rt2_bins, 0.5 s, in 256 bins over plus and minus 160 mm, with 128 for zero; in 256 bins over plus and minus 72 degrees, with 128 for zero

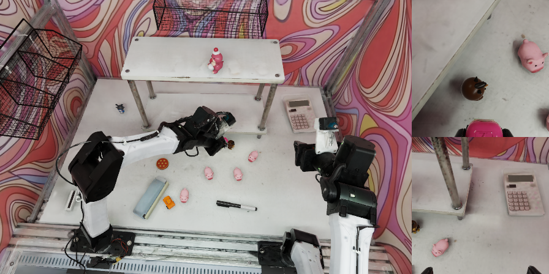R 257 -314 261, 86 12 -50, 13 -99 0, 63. L 349 -73 102, 39 -57 -73, -82 -57 1, 23. Camera -122 -44 853, 54 4 -84, 6 -100 0

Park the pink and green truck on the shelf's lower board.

0 128 128 128 128 128 128 65 170 129 135 129 124 186 255
